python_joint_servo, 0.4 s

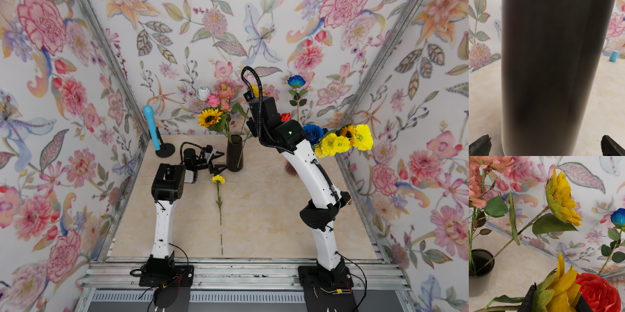R joints 40 123 156 -63 37 -13, 459 -47 415, 92 -2 -40, 20 -85 49, 31. L joints -5 142 80 55 69 0, 516 102 73, 27 -96 -5, -95 -28 11, 93. Camera -117 55 881, 63 -1 -77, 0 -100 1
right.servo_j([0.704, 2.143, 2.720, -1.101, 0.651, -0.224])
right.gripper.move(0.031)
left.servo_j([-0.093, 2.475, 1.404, 0.953, 1.205, -0.006])
left.gripper.move(0.093)

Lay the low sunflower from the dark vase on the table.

right.servo_j([0.738, 2.115, 2.626, -1.297, 0.547, -0.148])
right.gripper.move(0.024)
left.servo_j([0.036, 2.375, 1.310, 1.059, 1.320, -0.021])
